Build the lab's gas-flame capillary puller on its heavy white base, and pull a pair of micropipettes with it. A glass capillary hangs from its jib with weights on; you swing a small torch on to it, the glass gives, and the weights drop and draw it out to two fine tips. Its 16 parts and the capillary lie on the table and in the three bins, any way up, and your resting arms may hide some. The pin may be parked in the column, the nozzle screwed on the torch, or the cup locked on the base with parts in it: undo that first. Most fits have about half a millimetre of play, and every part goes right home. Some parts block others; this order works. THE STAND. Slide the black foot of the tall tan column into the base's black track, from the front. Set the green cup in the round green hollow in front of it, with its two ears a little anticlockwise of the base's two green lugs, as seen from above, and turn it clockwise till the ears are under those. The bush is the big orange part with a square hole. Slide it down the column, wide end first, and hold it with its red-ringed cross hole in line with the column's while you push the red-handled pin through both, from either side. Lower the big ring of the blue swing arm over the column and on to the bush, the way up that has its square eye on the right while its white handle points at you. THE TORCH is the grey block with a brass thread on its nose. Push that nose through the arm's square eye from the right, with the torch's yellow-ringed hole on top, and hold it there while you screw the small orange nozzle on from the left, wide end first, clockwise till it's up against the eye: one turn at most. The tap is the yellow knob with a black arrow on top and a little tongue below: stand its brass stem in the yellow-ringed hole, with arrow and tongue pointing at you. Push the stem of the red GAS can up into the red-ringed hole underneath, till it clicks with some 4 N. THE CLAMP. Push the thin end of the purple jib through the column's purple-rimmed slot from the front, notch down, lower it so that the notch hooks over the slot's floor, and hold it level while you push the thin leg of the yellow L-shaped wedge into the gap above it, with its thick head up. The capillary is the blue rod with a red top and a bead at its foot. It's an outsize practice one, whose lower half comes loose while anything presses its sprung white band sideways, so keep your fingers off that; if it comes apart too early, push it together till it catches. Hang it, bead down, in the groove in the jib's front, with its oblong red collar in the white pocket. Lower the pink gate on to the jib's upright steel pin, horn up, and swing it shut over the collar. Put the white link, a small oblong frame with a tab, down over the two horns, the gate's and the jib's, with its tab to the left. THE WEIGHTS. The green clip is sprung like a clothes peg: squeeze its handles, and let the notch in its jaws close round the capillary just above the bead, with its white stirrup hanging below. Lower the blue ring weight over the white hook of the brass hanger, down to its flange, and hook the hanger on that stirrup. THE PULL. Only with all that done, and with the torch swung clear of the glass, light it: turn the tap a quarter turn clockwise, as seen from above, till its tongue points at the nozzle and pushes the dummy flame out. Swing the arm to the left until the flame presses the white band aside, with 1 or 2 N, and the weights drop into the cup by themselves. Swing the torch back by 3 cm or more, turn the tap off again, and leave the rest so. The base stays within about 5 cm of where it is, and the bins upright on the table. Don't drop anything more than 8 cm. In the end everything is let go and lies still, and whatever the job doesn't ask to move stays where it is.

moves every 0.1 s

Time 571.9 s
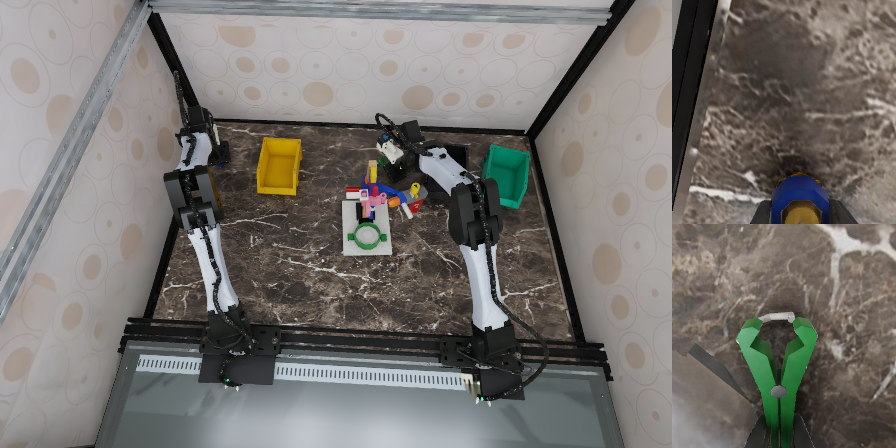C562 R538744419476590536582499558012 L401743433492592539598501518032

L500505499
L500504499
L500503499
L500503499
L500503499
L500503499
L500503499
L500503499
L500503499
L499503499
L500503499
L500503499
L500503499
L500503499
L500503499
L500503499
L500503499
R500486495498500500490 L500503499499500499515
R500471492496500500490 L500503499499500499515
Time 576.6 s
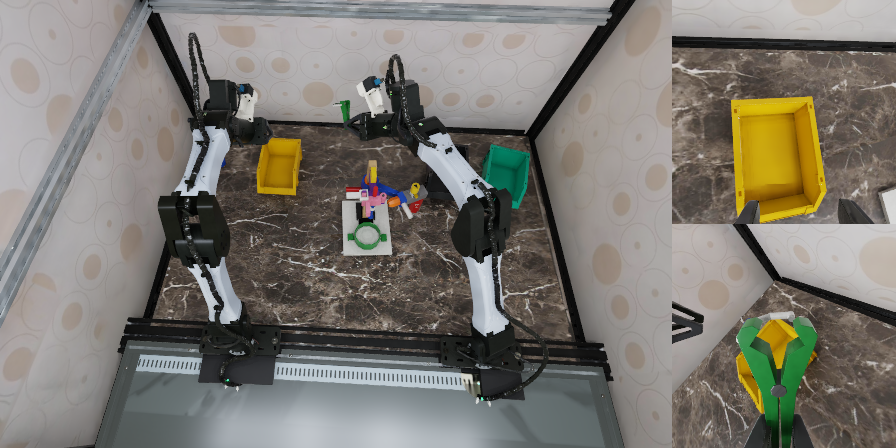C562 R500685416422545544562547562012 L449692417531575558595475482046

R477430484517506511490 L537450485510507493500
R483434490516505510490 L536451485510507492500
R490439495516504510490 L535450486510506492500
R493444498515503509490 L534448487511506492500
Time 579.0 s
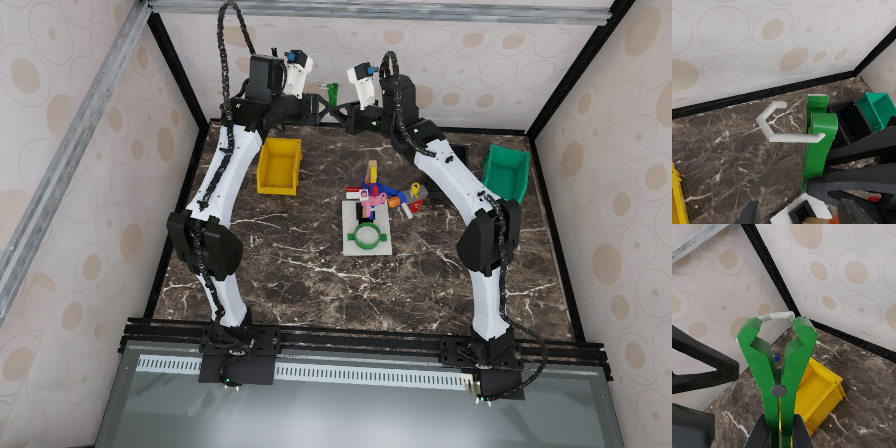C562 R493665410420529553560543567012 L488659407559553560580465452046

R499508501 L504484505506499497500
R499507501 L503484505506499497500
R499507501 L503484504506499498500
R499505500 L503484504506499498500
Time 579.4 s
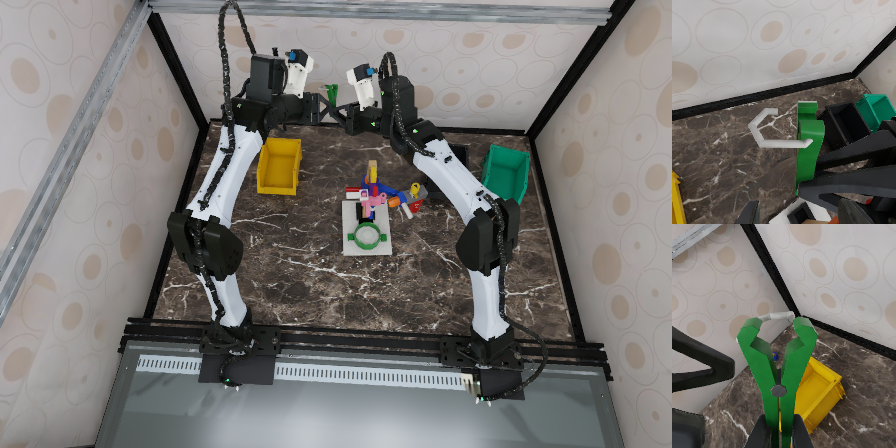C562 R492667410420530553561543567012 L489658408560552561580465452046

R500502500 L502485504506499498500
L501488503505500498500
L500492501
L499496499
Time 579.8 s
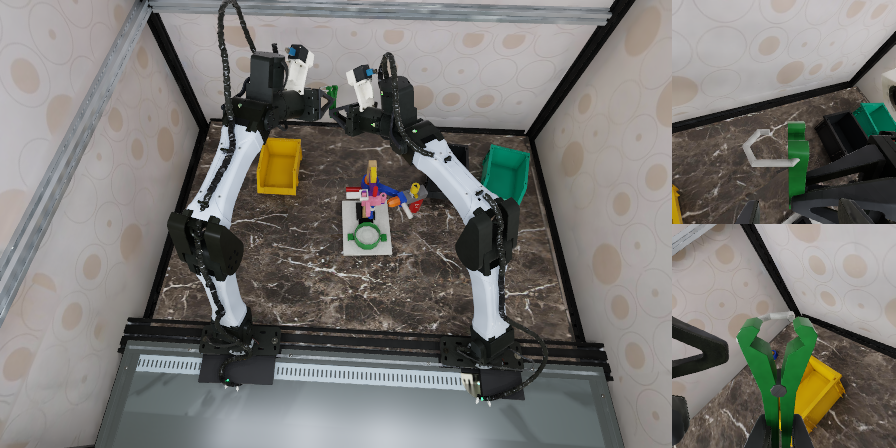C562 R493667410421531552561543567012 L490656409560548563580466451046

L499498498
L499499498
L499500497
L499500497
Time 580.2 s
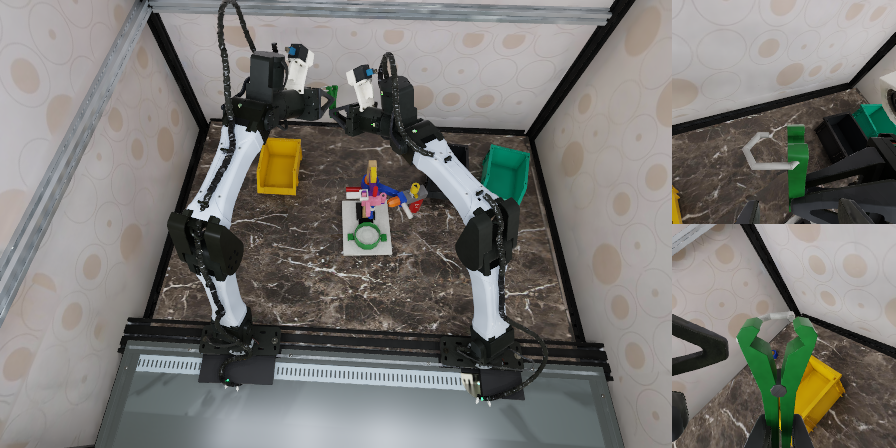C562 R493667410421531552561543567012 L490655409560548564580466450046

L499500497
L499500497
L499500497
L499500497
hold
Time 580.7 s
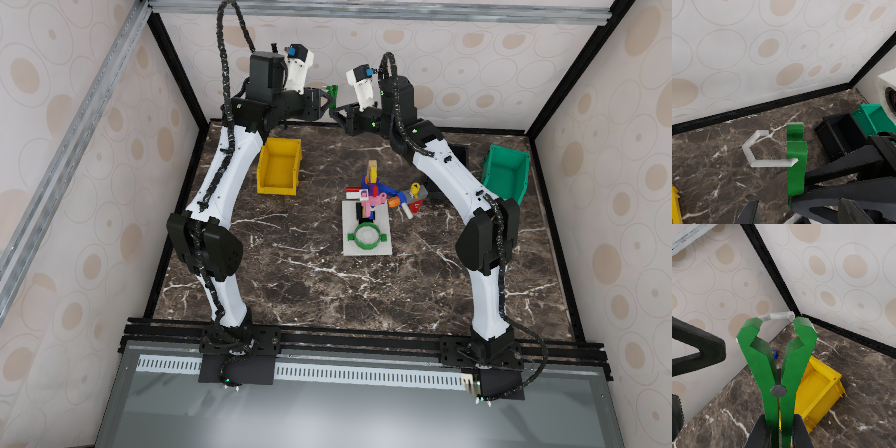C562 R493667410421531552561543567012 L489655409560548564580466450046

hold
hold
hold
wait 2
L503503504500499500477
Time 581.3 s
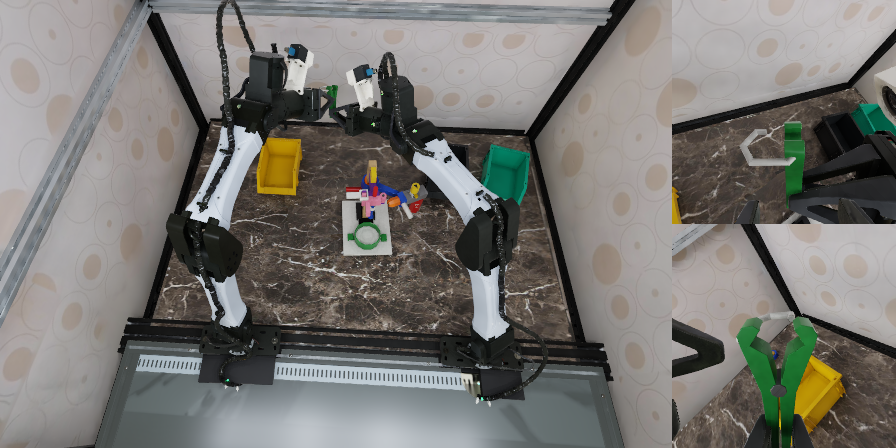C562 R492667410420531552561543567012 L490655408561548563579466450041

L505504508500498500477
L506506512500498500488
L508509515
L509511517
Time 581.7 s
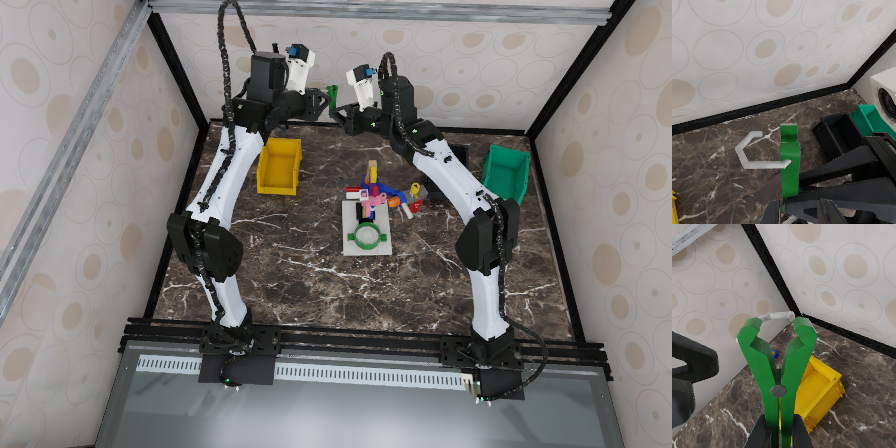C562 R492667410420531552561543567012 L491655409561547564579465450023

L509512519
L508512518
L508510517
L508507517
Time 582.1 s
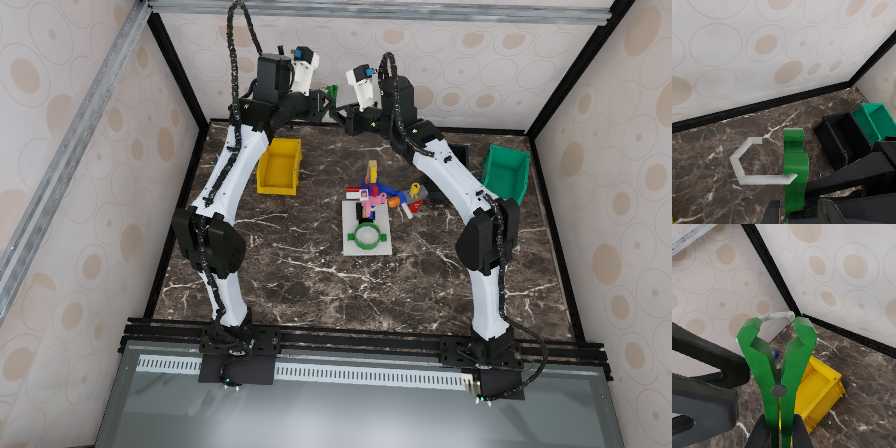C562 R492667410420531552561543567012 L493658411561548563579465450023

L508506517
L507506516
L505504514
L503502513
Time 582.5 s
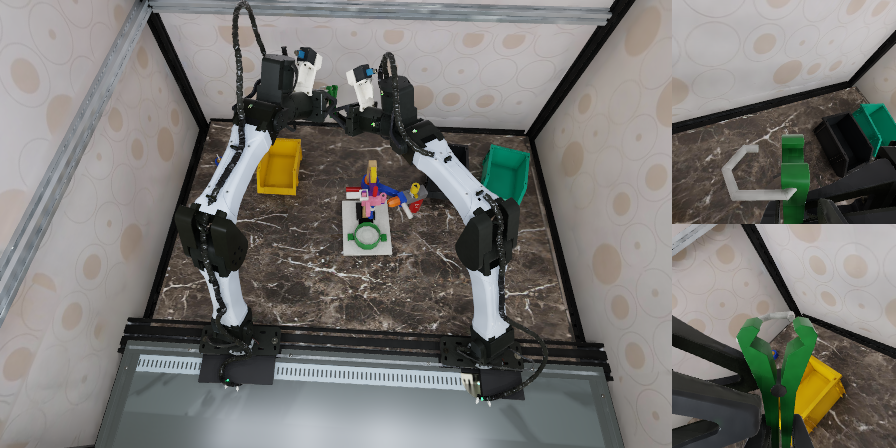C562 R492667410420531552561543567012 L494659412561548563579465450023

L503501512
L503501512
L503502512
L502503510
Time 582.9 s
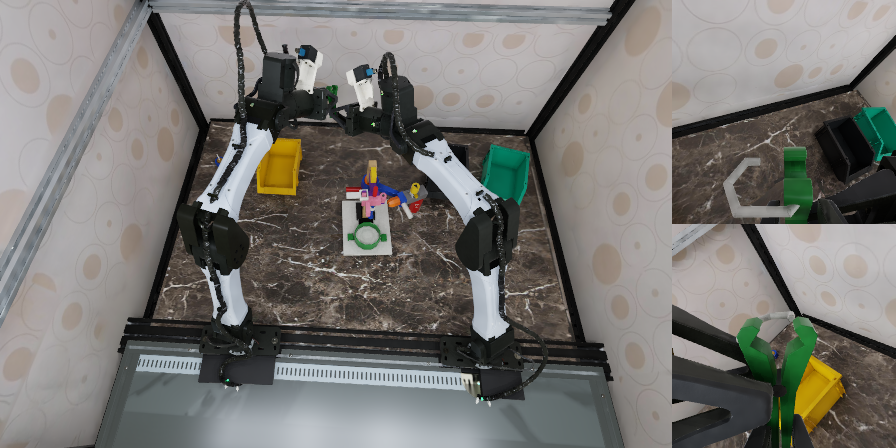C562 R492667410420531552561543567012 L494659414561548564580465450023

L501503506
L500500503
L500498500
L501498500
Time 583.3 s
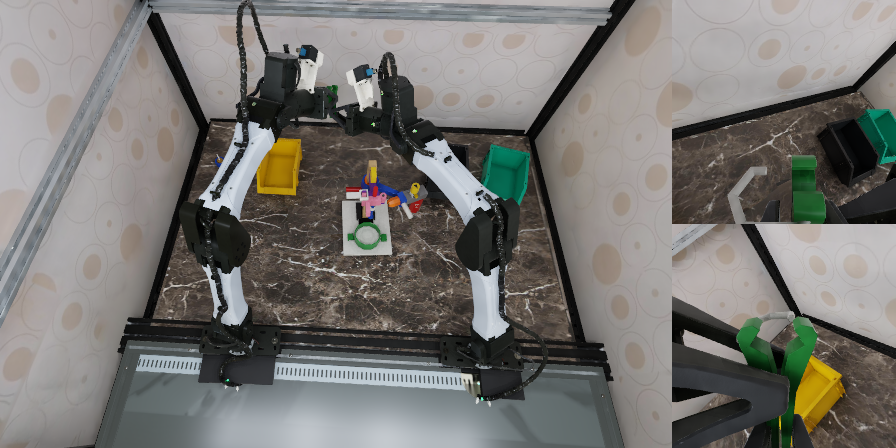C562 R492667410420531552561543567012 L495660415560548564580465451023

hold
hold
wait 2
L500500500500500500477
L500500499500500500477
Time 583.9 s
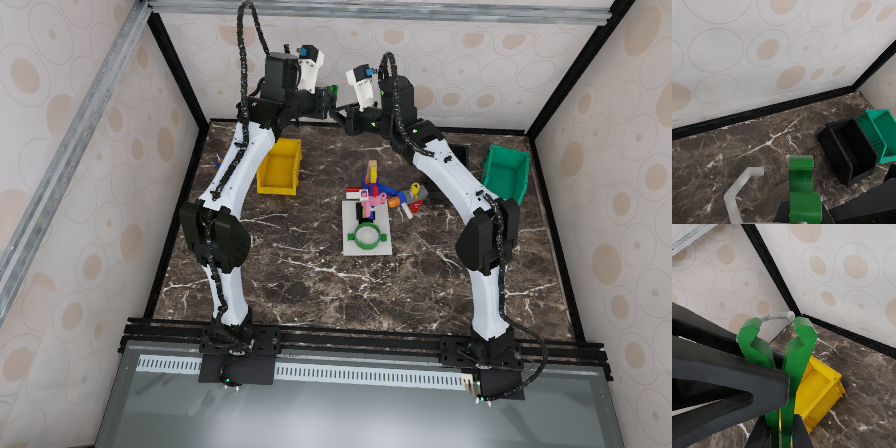C562 R492667410420531552561543567012 L495660415560548564580465451012

L499500500500500501489
L499500500500500501489
L499500500500500501489
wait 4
R500501500499500500540
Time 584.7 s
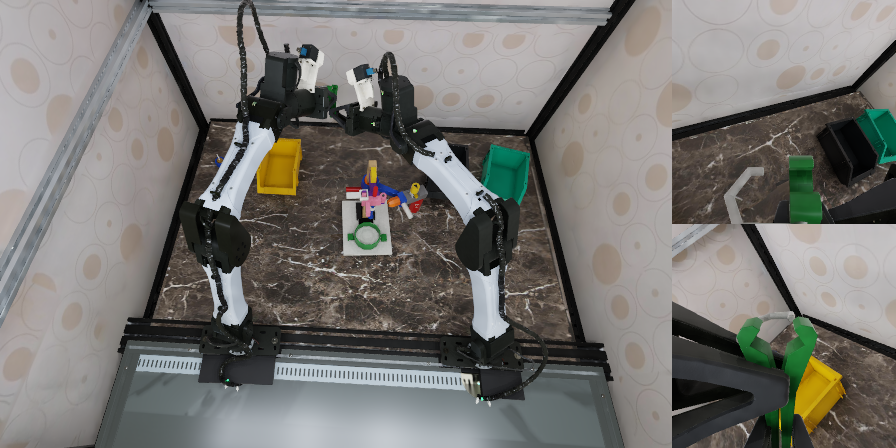C562 R492667410420530552560543567017 L495660415560548564580466451012

R500501500499500500540
R500501500500500500536
R500500500500500501508 L501503499
L501503499
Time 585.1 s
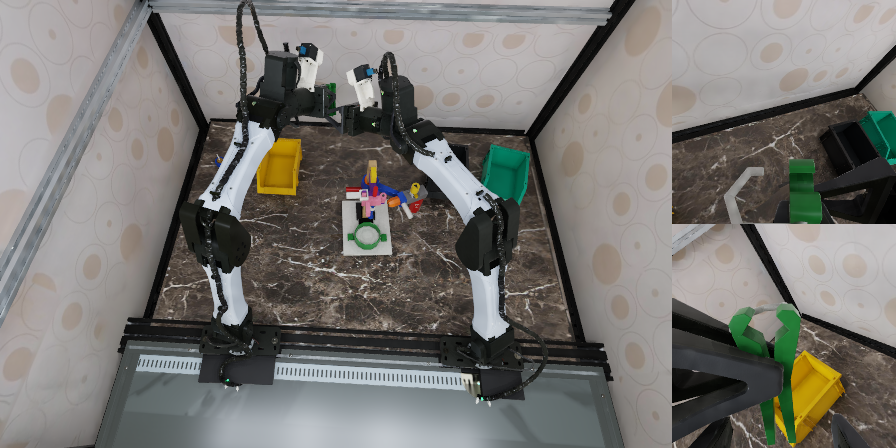C562 R493667410421531552561543567057 L494659415559547566581467452012

L501503498
L501503498
L501503498
L501503498
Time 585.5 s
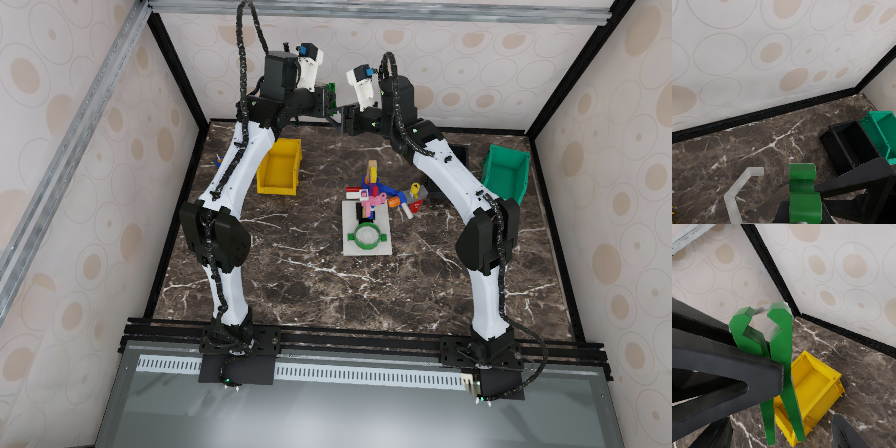C562 R493667410420531552561543567057 L494659415559548565581467451012

L501503498
R507494495501500501500 L501503499
R516488491503500501500 L501502499
R522480486504501503500 L501502499496498496490
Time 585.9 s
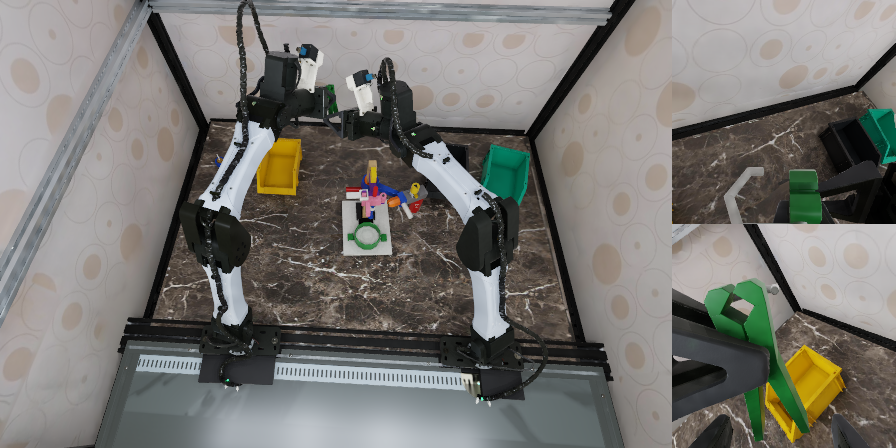C562 R493672409420532551560544566057 L494660415559548565581466452012

R528463484508503506500 L500501500494496492490
R523455488510503507500 L500500501494496493490
R520454490511503508500 L500501501494495492490
R516462492510503508500 L499500502494495492490
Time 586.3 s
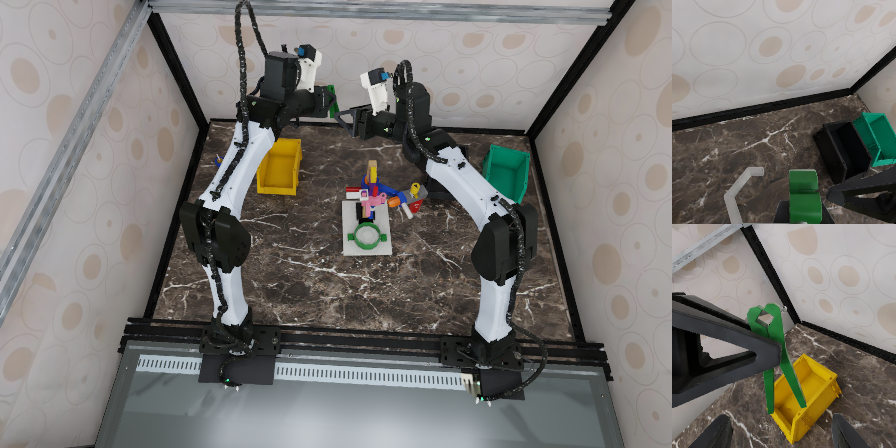C562 R499664407420524555560543568057 L495660415560549564580460456012

R516474492508503507500 L499500502494495492490
R516476493507504507500 L499500502495495493490
R515478493506504506500 L498500502494495492490
R514478493506504506500 L498500503493494491490
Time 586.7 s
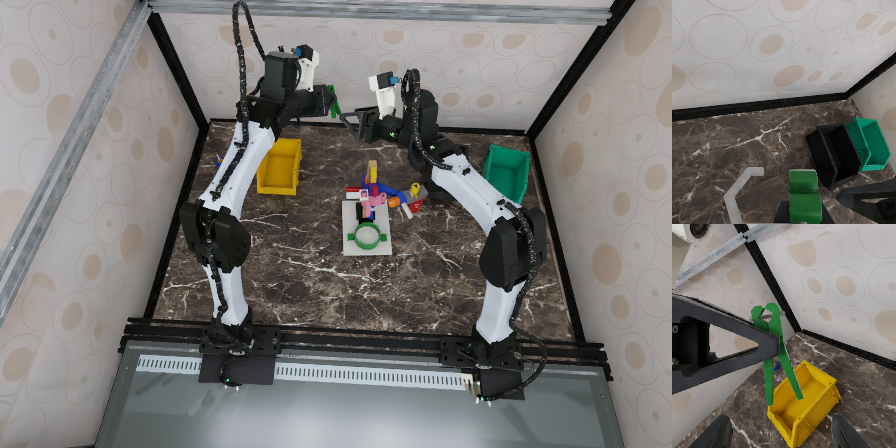C562 R502664405420519557559543568057 L495660414560548564579453461012

R514480494506504506500 L498500503493494490490
R514482494505505505500 L499500503492493490490
R512483496504505504500 L499500503494495492490
R510482497504504503500 L499500503492493489490
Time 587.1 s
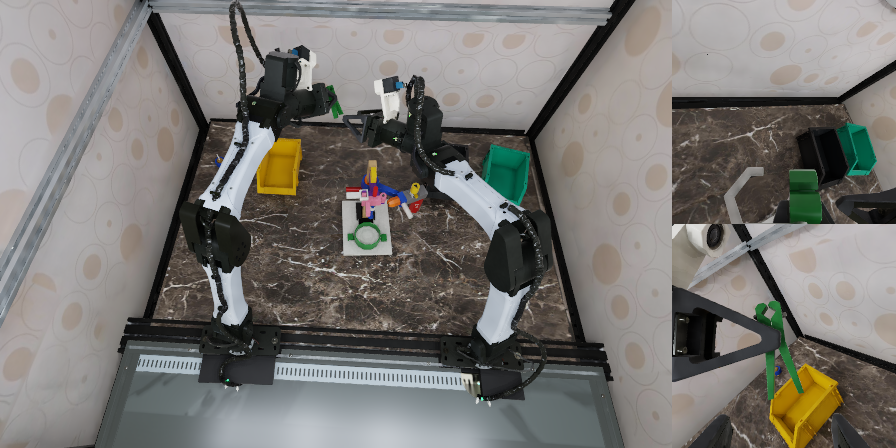C562 R504663404420515559558544568057 L495659414561548563577445468012

R509481498504504502500 L499500503489491486490
R509483498503503501500 L499500503487489483490
R509485498502503501500 L499500503486489482490
R508485498502503501500 L499500504485488481490
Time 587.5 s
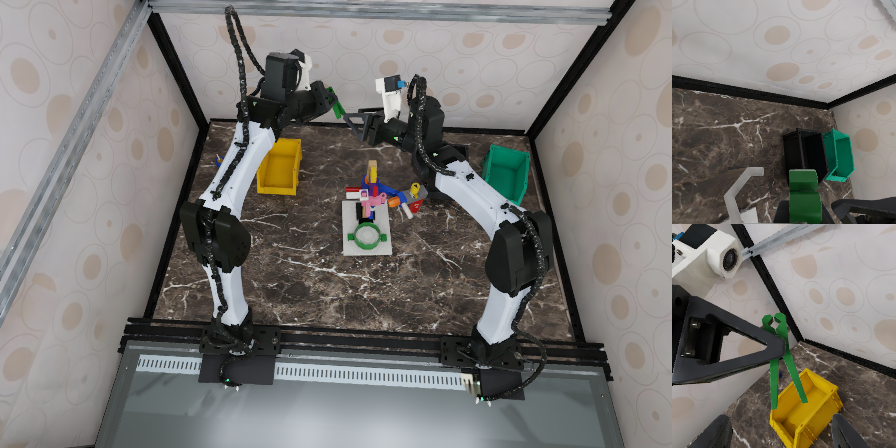C562 R505661404421513559558543569057 L495660414562549562571432483012

R507487498502503501500 L499497504486488481490
R504493499 L499497504486487480490
L498497505486487480490
R500505502 L498497504485487480490
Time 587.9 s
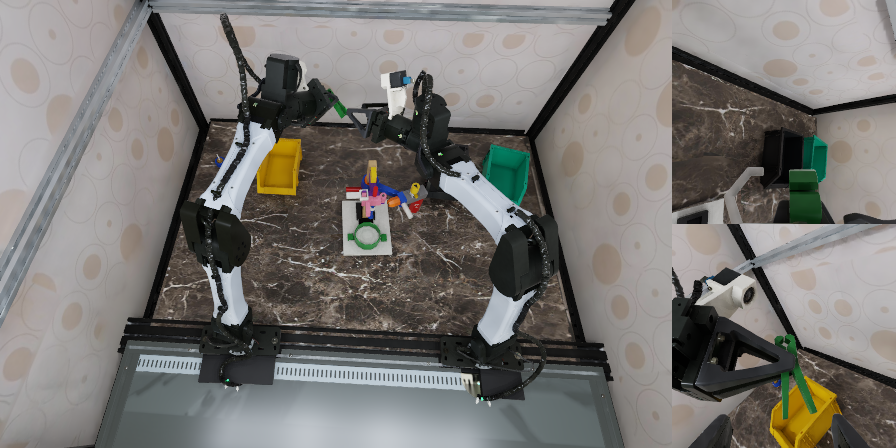C562 R506657403422510561559542569057 L496661415563548561560420502012

R500506501 L498494504486487480490
R499505501 L498494504486487480490
R499505501 L497495504486487480490
R499503501 L497495504486487480490
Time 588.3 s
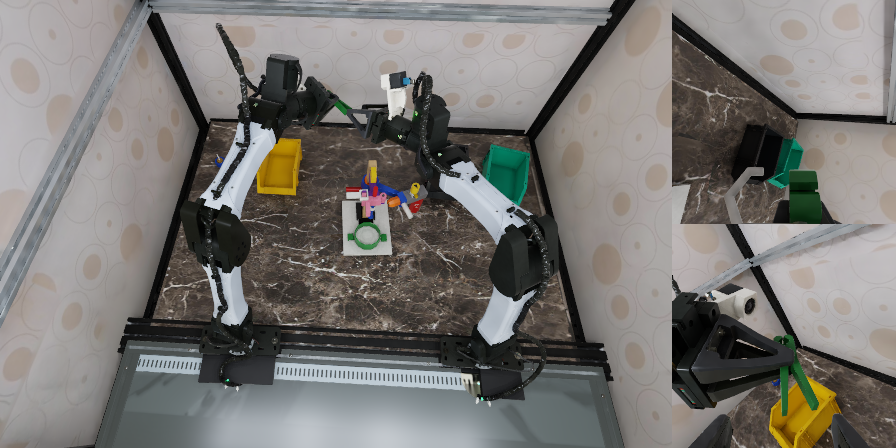C562 R506658403422511562560543568057 L496661415563547561545413521012

R499503501 L497495503486487480490
R499503501 L496494503488488482490
R499503501 L496494502490489483490
R499503501 L496492502494492488490
